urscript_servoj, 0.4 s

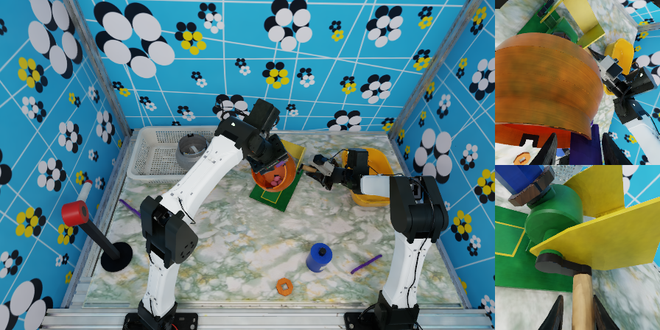R joints 2 122 70 13 -45 -51, 501 -168 59, 52 73 -44, 86 -42 31, 29. L joints -36 114 125 -66 14 -59, 377 -19 260, 30 -52 -80, 23 -78 59, 46. Camera -126 86 876, 62 -2 -78, -1 -100 2
servoj([0.0346, 2.1250, 1.2172, 0.2203, -0.7915, -0.8907]) # right
rq_move(176) # right
servoj([-0.6252, 1.9912, 2.1835, -1.1509, 0.2501, -1.0342]) # left
rq_move(128) # left

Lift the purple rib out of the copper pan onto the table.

servoj([0.0351, 2.1223, 1.2154, 0.2524, -0.7852, -0.8834]) # right
rq_move(179) # right
servoj([-0.6272, 2.0190, 2.2446, -1.1853, 0.2406, -1.0250]) # left
rq_move(255) # left
